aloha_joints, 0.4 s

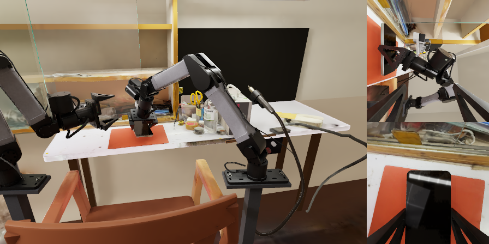R joints 54 131 104 -35 13 32, 351 26 41, 43 24 -87, 34 -93 -9, 79. L joints -55 83 13 73 -6 -92, 232 111 176, 66 -75 4, -1 5 100, 91. Camera -628 -134 475, 92 -3 -39, -4 -100 0
[-0.952, 1.450, 0.231, 1.273, -0.102, -1.607, 0.99, 0.940, 2.286, 1.818, -0.607, 0.221, 0.550, 0.86]

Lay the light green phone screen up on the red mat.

[-0.952, 1.450, 0.231, 1.273, -0.101, -1.607, 1.00, 0.953, 2.343, 1.854, -0.685, 0.272, 0.514, 0.68]
